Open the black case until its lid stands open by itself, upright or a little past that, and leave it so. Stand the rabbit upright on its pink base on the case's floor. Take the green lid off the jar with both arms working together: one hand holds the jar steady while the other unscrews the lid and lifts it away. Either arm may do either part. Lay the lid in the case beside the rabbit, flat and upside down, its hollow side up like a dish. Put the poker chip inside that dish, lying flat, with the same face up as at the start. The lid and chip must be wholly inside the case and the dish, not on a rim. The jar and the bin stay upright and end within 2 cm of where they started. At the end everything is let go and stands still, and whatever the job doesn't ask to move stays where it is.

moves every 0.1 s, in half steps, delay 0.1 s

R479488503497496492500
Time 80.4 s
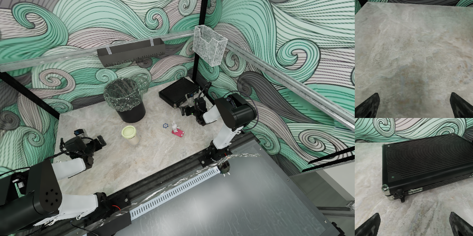C554 R513664399455542579587502549096 L371669330461556573587496549096

R459474508494492484500
R436462523493486477500
R428448537496484472500
R433460540494486466500
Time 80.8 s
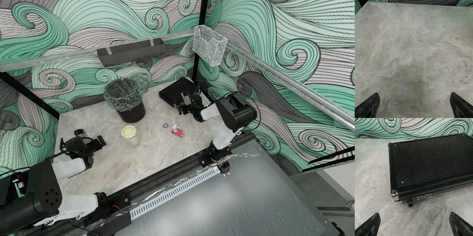C554 R506661401453546575585499553096 L371669330461556573587496549096

R437488537489486462500
R440518539482486459500
R442532539480486458500
R446528546483486457500
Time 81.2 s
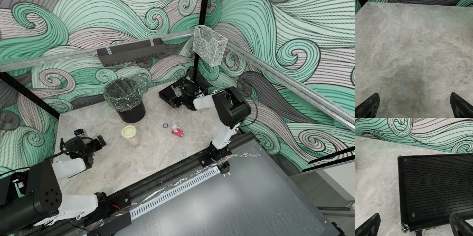C554 R494655409454554570579489560096 L371669330461556573587496549096

R446520550486486458500
R448516555488484459500
R452518557489484457500
R455520554490484456500
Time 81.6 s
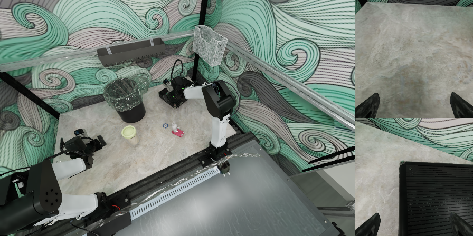C554 R483656420460565564572479566096 L371669330461556573587496549096

R475520530491488463500
R480524524493486464500
R484526521492486465500
R476520533494486466500
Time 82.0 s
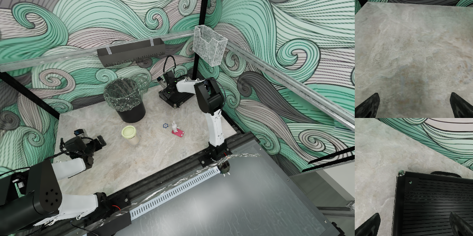C554 R477658427467573560564471571096 L371669330461556573587496549096

R484518521495490473500
R490524508494492480500
R492528503494494484500
R488526508497494488500
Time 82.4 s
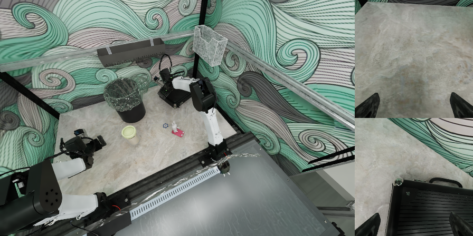C554 R474660432472577558558466574096 L371669330461556573587496549096

R487524509498496490500
R488520508500496491500
R485514509499496493500
R484512510501496494500
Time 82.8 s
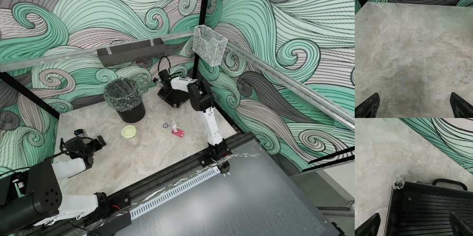C554 R473664433474579556556465575096 L371669330461556573587496549096

R484512510501496494500
R489510506501496494500
R492508503498496495500
R493504501
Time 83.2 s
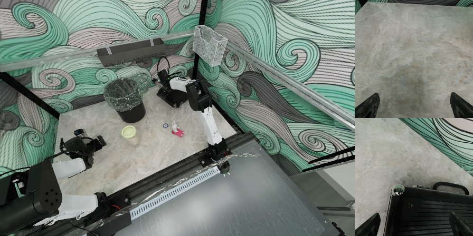C554 R472665435475579556555464575096 L371669330461556573587496549096

R493502501
R494504499
R496506500
R496504500
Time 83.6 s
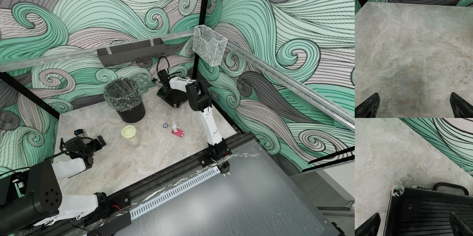C554 R472665435475579556554464576096 L371669330461556573587496549096

R496502498
R496500498
hold
hold
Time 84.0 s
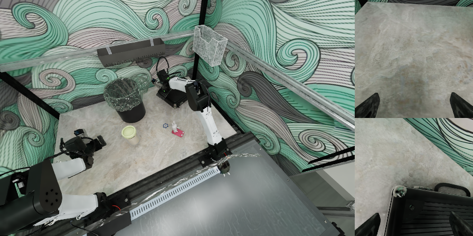C554 R471666435475580555553464577096 L371669330461556573587496549096

hold
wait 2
R484506526
R468512549
R467514553
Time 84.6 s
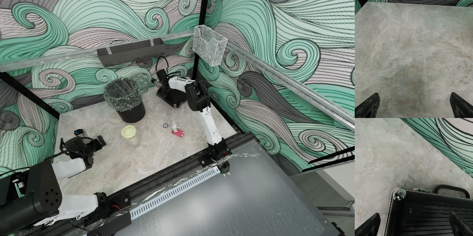C554 R469665437475579556553463576096 L371669330461556573587496549096

R500518538
R535514525494502495500
R556502537
R573496556
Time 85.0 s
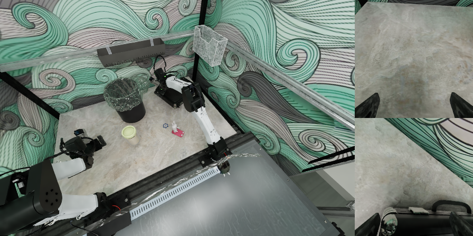C554 R466668443474579555552463577096 L371669330461556573587496549096

R588496572
R587486569506508496500
R587476564510514493500
R589456561513518491500
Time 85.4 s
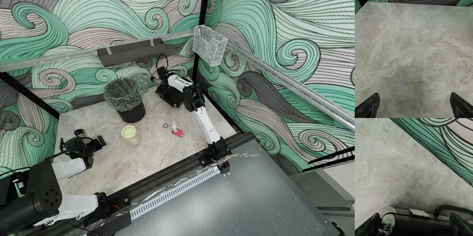C554 R466669444467581548548470583096 L371669330461556573587496549096

R590438559514520489500
R595408553514520489500
R600388546514522489500
R599408548514522489500
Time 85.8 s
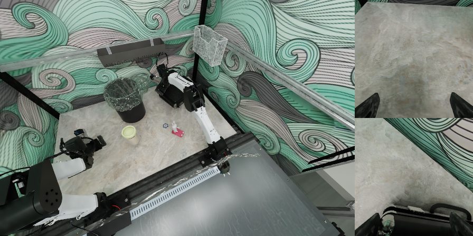C554 R466663443466581547547471583096 L371669330461556573587496549096

R605402540514522489500
R611392531515522491500
R610400533515522491500
R607406536516522490500
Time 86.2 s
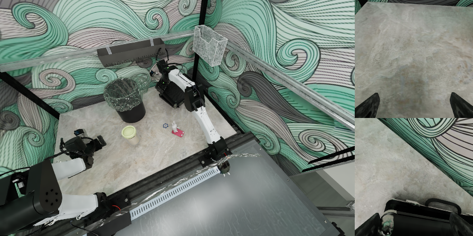C554 R467656442466582546546471584096 L371669330461556573587496549096

R614388524518522490500
R610400529518522490500
R607408530516522490500
R613396522516524490500
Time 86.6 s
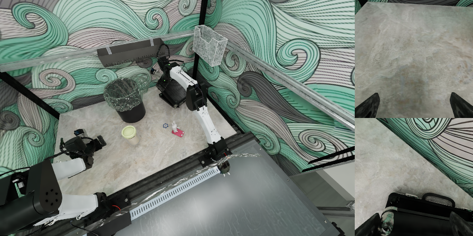C554 R469650440466582546546471584096 L371669330461556573587496549096

R606410527518522490500
R619392509518522490500
R615402513517522492500
R621394501517522492500
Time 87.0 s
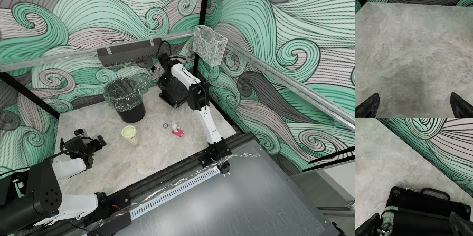C554 R472644437467582547546471584096 L371669330461556573587496549096

R623396491517522492500
R614412502518522490500
R619408491517522492500
R617416486517520492500
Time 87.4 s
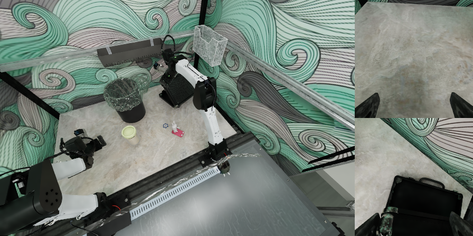C554 R479635430468582547547471583096 L371669330461556573587496549096

R624414474519520493500
R615422480517518492500
R611430479519518493500
R608438477519516493500
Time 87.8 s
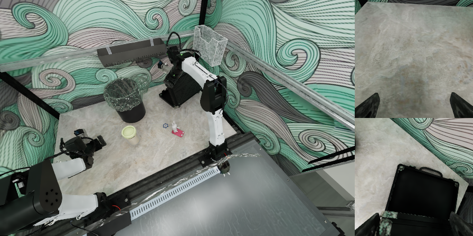C554 R487629422469583546548472583096 L371669330461556573587496549096

R601440483520516494500
R605446478520516496500
R604450475521516497500
R596452483521516497500
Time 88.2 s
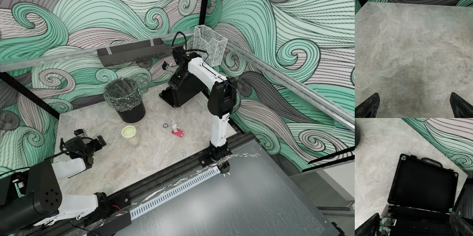C554 R496627414470584546548472583096 L371669330461556573587496549096

R567452474521514497500
R539452472523514497500
R525452465525512498500
R519444463522512501500
